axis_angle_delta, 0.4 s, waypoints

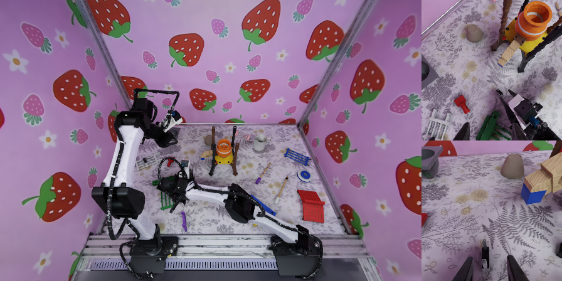R 342 179 66, 90 -15 -41, -16 -99 0, 32. L 367 227 304, 37 -44 -82, -77 -64 0, 39. Camera -124 55 882, 64 0 -77, 0 -100 -1

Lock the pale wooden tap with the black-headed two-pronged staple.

right position: 1.3 0.4 -1.7; rotation: -0.09 0.74 0.67 1.4; gripper: 3.2
left gripper: 4.0
